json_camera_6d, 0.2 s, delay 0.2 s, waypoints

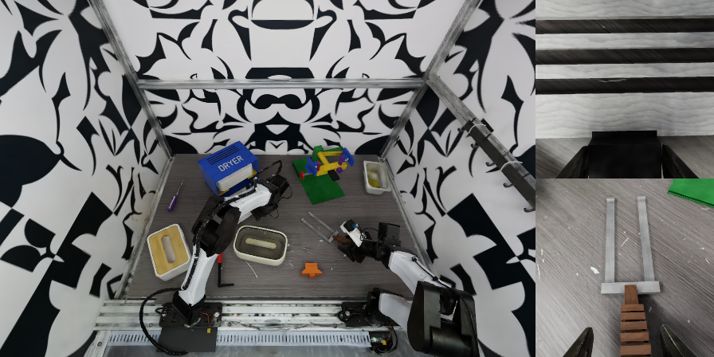R 302 252 889, -51 5 86, 70 -55 45, 59. L -30 146 992, -19 39 90, 80 -48 37, 59. Camera 894, 0 -62 -78
{"right": {"position": [0.302, 0.252, 0.889], "rotation": [-0.497, -0.832, -0.246, 0.701, -0.552, 0.451], "gripper": 0.059}, "left": {"position": [-0.030, 0.146, 0.992], "rotation": [-0.575, -0.789, 0.217, 0.795, -0.478, 0.373], "gripper": 0.059}}

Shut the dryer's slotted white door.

{"right": {"position": [0.302, 0.253, 0.889], "rotation": [-0.497, -0.832, -0.246, 0.705, -0.552, 0.445], "gripper": 0.059}, "left": {"position": [-0.031, 0.146, 0.993], "rotation": [-0.582, -0.783, 0.220, 0.791, -0.482, 0.376], "gripper": 0.048}}
